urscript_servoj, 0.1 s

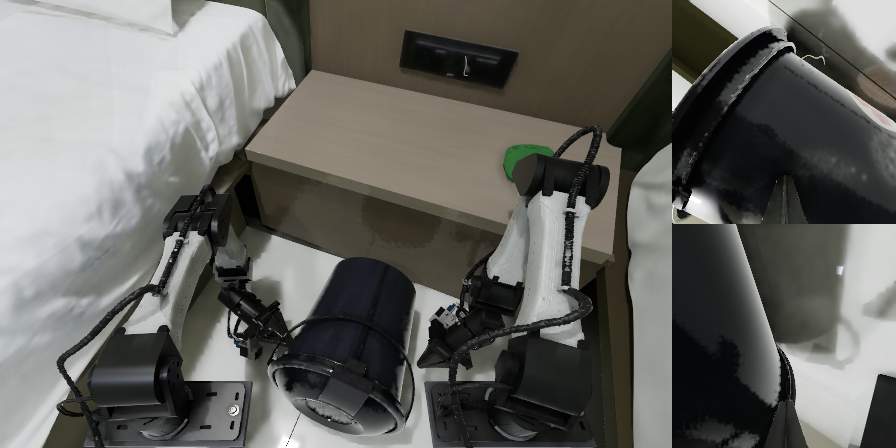R joints -18 166 52 -7 -32 -7, 137 -181 114, -26 64 -72, -42 -75 -51, 0. L joints 3 195 108 -73 49 -53, 181 112 112, -57 -79 -22, 72 -35 -60, 0. Camera -86 -2 914, 60 1 -80, 0 -100 -1
servoj([-0.3153, 2.9009, 0.9009, -0.1277, -0.5546, -0.1280]) # right
rq_move(255) # right
servoj([0.0528, 3.4019, 1.8804, -1.2755, 0.8597, -0.9284]) # left
rq_move(255) # left

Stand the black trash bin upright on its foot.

servoj([-0.2927, 2.9252, 0.9154, -0.2276, -0.4802, -0.0621]) # right
